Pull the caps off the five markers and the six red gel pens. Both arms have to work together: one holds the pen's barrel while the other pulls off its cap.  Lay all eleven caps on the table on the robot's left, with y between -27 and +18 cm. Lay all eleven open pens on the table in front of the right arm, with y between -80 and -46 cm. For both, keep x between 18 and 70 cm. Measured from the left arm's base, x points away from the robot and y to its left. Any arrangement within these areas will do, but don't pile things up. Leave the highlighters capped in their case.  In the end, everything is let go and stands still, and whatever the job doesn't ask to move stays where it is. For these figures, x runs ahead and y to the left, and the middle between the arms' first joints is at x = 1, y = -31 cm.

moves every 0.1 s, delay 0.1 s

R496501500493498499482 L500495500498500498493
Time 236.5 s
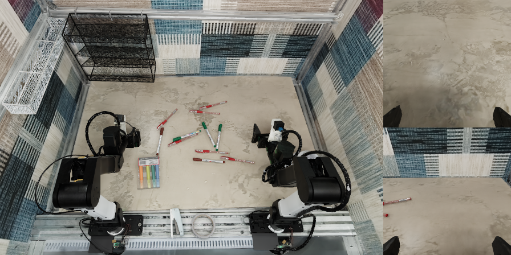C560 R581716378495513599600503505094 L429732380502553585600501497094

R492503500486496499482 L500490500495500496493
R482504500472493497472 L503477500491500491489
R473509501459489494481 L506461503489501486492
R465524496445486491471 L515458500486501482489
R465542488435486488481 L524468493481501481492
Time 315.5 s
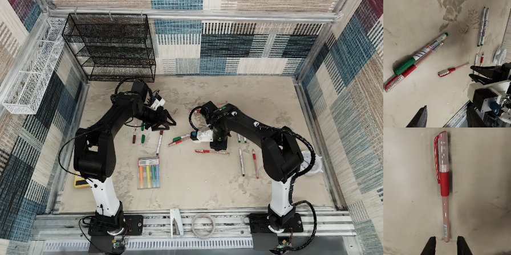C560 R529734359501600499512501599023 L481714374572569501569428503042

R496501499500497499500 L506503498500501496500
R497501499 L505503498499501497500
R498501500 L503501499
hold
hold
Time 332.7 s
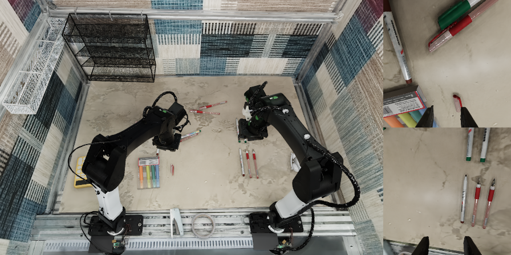C560 R551708357480598503598520501037 L478729355501600501596499473029

R437496537498499533500 L499513530499561502500
R442493535499499534500 L499512526499562502500
R455491526500499529500 L499511518499553502500
R465490521501499524500 L500510513498543502500
R477489514502499517500 L500508507498528502500
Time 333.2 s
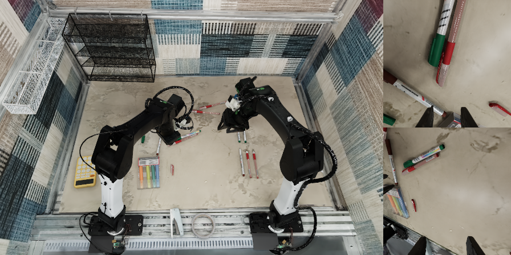C560 R533711367449586496586551499041 L477731365501600501558500419029

R485490511503499511500 L501507505498517502500
R490491509503500507500 L500507502498509502500
R492493508503500505500 L501507502498505502500
R493494508503500504500 L501507502498502502500
R494495508503500504500 L501507502
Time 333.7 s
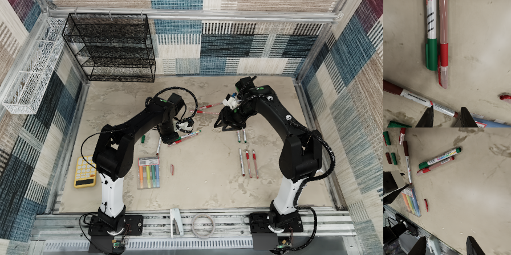C560 R529709369442581495581558498041 L477731366501600500542500409029

R495496507503500503500 L500507502
R497498504 L500504500
R498499502
hold
hold
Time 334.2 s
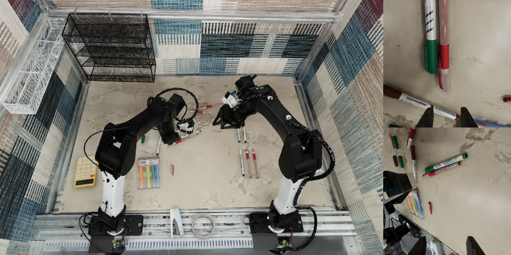C560 R528708371439579498579561500041 L477733366499600499542499409029

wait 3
L502507499
L503513498
L504523497
L503531496
L503532496
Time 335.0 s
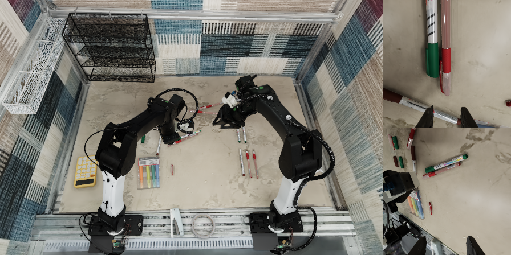C560 R528708371439579498579561500041 L477736367499600499542499409029

L503527498
L503519500
L503514500
L502512499
L502511498
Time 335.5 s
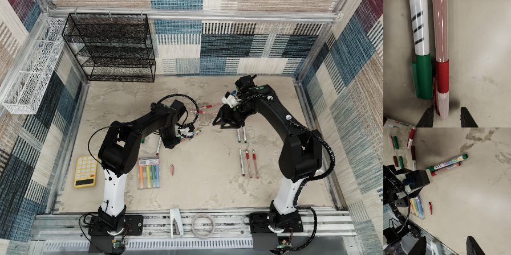C560 R528708371439579498579561500041 L478743366499600499542499409029

L501509497500500500516
L501506496500500500516
L500505496499500500509
L500505495
L500505495
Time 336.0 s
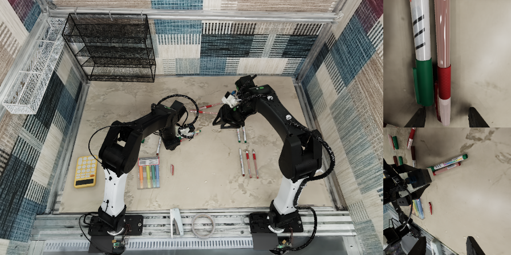C560 R528708371439579498579561500041 L478744367500600500542500409045

L500505496
L500505496
L500504496
L501503497
L501502498
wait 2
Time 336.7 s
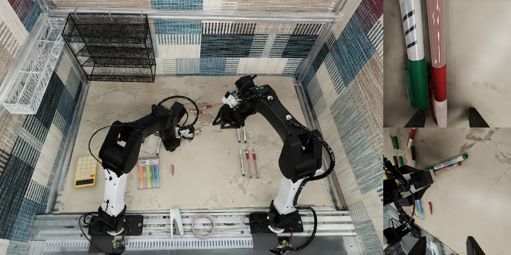C560 R528708371439579498579561500041 L478745366499600499541499409045

hold
L500502499
L500503500
L500505499
L500506499
L499507498
L499509498
L499510498
L500500500500500500500
hold
L500499500
L500498500
L500497500
L500497500
L500496500
L501495501
L500494501
L500493500
L500493500
L500493500501500500460
L500493500501500500460
L500493501501500500477
L500493501501500500489
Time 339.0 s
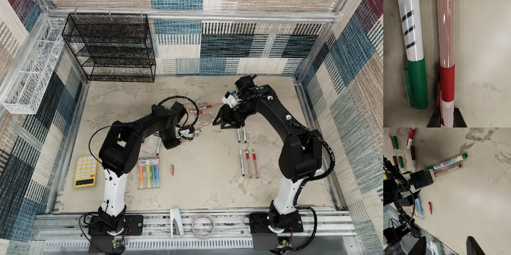C560 R528708371439579498580561500042 L478745366499600499542499409013

L500493501501500500489
L500493501501500500489
L500494501
L501494502
L501494503
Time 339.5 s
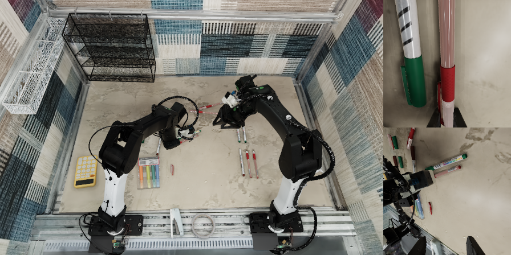C560 R528708371439579498580561500042 L477745365499600498542499409013

L502495504
L502485504
L501475503
L501462502
L500454500
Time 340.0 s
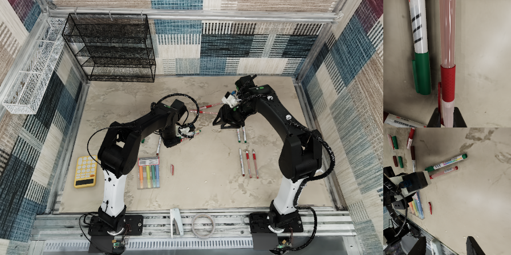C560 R528708371439579498580561500042 L478740366499600500542500409013

L501461496
L502472492497500501490
L510485487492495500490
L519492484488490498490
L528499484481480491490
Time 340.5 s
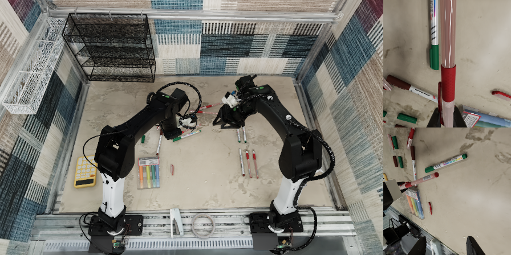C560 R528708371439579498580561500042 L481723367502600502543501410013

L533510482473471487490
L534519479468465482490
L536520477467463479490
L537516480470461475490
L539515484473460472490
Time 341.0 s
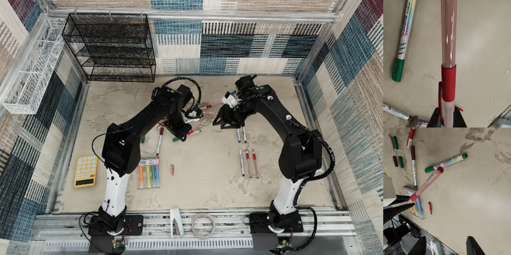C560 R528708371439579498580561500042 L494721361523596482567471432013

R493507503 L541511487477460469490
R486515506 L545500494484459465490
R476527512 L545491503491459462490
R466537515 L543487509495460460490
R469534513 L537487515499467464490
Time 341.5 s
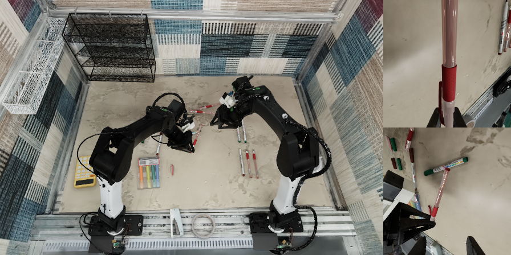C560 R524712373440580497580560499042 L503728351560578480576437483013

R476526511 L531486519501474469490
R487513508 L526484520504485477490
R494507506 L520484516505492484490
R496506502 L513486512505497489490
R497507500 L508491506503500493490
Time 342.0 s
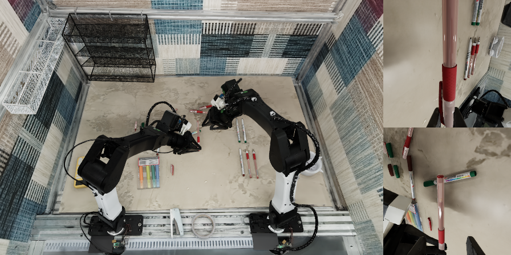C560 R518719376439580498580561500042 L510727354579561499561421504013

R497507500 L505496501502501495490
R497507499 L504499500501501496490
R498507498 L503500500501501497490
R499506498
R500504499
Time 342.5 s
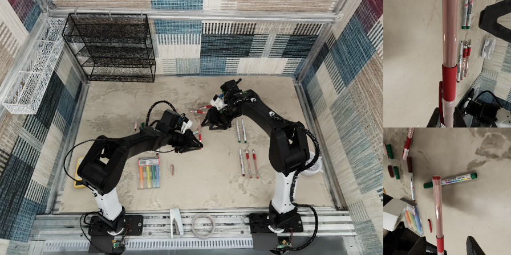C560 R517720376439579498580561500042 L512725355582557501557418503013

L500502500
L499503499
L499504499
L499503499
L499502500
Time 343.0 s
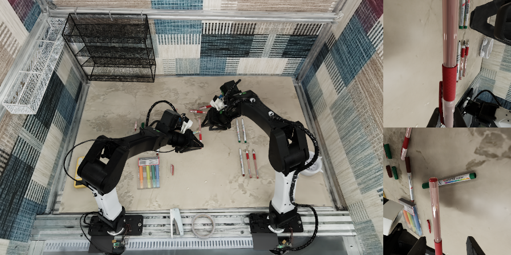C560 R517721376439580498580561499042 L512725355583556501556417503013

L500502500
L500502500
L500502500
L499502500
L499502500
L500502500
hold
L500502500
L500502500
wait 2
R497500498
R494501497
R488504496
R483507496
R481512499
R481517502
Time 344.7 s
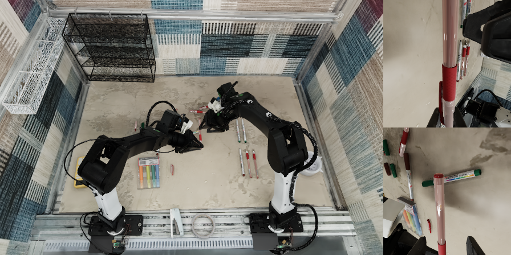C560 R514722374440580497580560500042 L512725355583556500556417503013

R483518504
R485516505
R488508505
R491502506
R494500505
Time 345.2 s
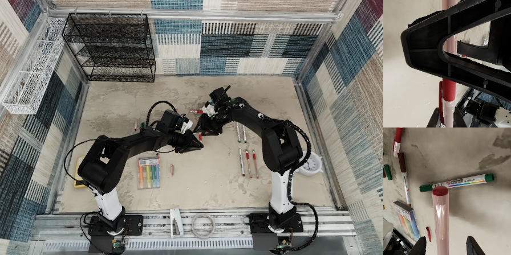C560 R509728373440580496580560499042 L512725355583556500556417503013

R496500505
R496500504500501500460
R496500504500500500460
R497499504501500500480
R497497504501501501494 L500498501
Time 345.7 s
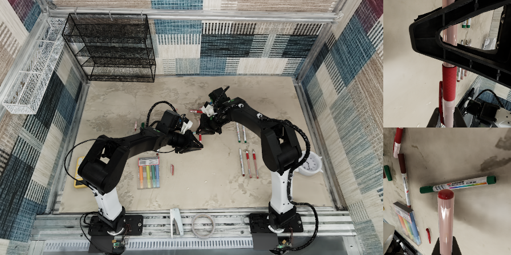C560 R508729373440580496580560500007 L512726355582557500557418504013

R498495504501501501494 L501496501
R498495504501501501494 L501496501
R498495504 L501496501
R498496504 L501497501
R498495503 L500497500
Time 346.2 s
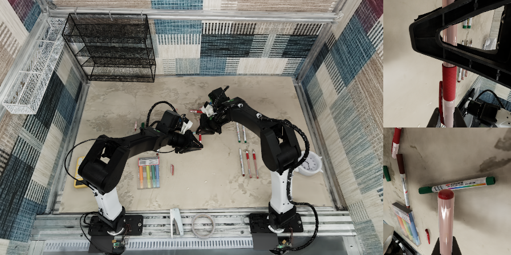C560 R508729374441581497581559500007 L512726355582557500557418503013

R499494503 L500497500
R499494505502502502494 L501498496500502499490
R499495508503503502494 L501498493499503499490
R499495516506505502494 L501498485497506499490
R499495524509507502494 L501498476494510499490
R498495535510508502494 L501498466493511499490
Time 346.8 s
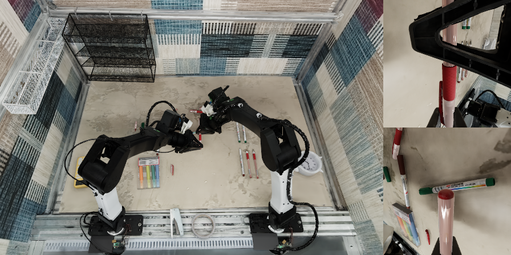C560 R508729374441581497581559500007 L511726355582557501557418503013

R498495544511509502494 L502498456492512498490
R497494552511508503494 L504497447492511498490
R496493548509505504494 L505495447493509497490
R502497532505500499494 L496495459496504501490
R509504520501498495494 L486497470497500505490
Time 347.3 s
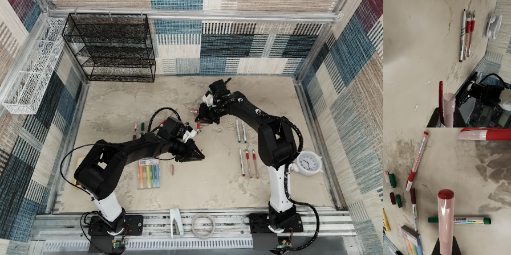C560 R507726390439579511579561498007 L513726341581557489557418500013

R531509510498497488494 L461500487498497513490
R551512504496496483494 L437504499498496520490
R567514498495496479494 L420510512498496526490
R572515493494495478494 L412512522498496529490
R571516487493493477494 L413512522498499530490
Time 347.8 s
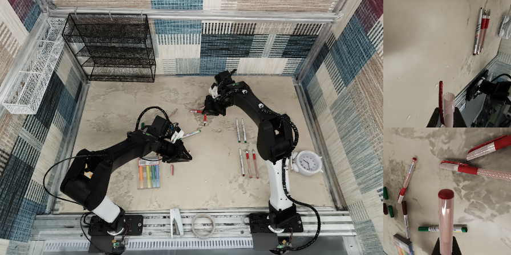C560 R518725398448585512585552497007 L497723343573568494568427501013

R569515484493492477494 L414515518496502531490
R569514483493492477494 L413520514494502532490
R570514483493492477494 L413520512493502533490
R570512483492493477494 L413517513494502532490
R571510485492493478494 L413515516494502531490
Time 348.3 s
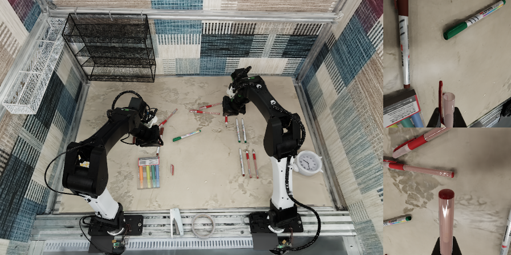C560 R542728397470595508595531496007 L466725359547588501588453501013

R569513485492493478494 L413515517494502531490
R568519484491493478494 L413516517494502531490
R557531483491493480494 L421525513494502529490
R548540483490493482494 L429534510494502527490
R532545481491494487494 L451542501493501521490
